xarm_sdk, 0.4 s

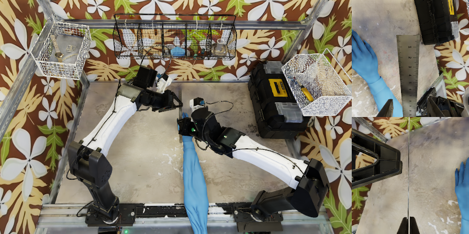R 310 18 242, 64 55 -54, 20 -79 -57, 2. L 367 30 279, 20 -75 -62, -25 -66 71, 39. Camera -118 50 943, 54 -2 -84, -1 -100 1
right.set_servo_cartesian([309.7, 18.2, 241.9, -133.0, -38.3, -19.1])
right.set_gripper_position(18)
left.set_servo_cartesian([366.8, 30.4, 279.1, 131.3, -18.7, -0.8])
left.set_gripper_position(356)

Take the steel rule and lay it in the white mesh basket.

right.set_servo_cartesian([308.2, 19.5, 249.2, -131.3, -37.5, -19.8])
right.set_gripper_position(0)
left.set_servo_cartesian([357.9, 56.7, 299.6, 131.3, -18.5, -0.7])
left.set_gripper_position(365)
